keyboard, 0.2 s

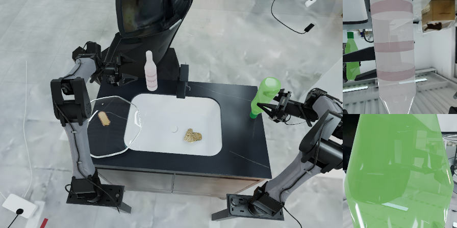R 392 699 468, -82 25 52, -52 7 -85, 60. L -156 724 637, 94 28 18, -17 -5 98, 92. Camera 864, 2 87 49, 100 -2 0

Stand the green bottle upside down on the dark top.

R> x41
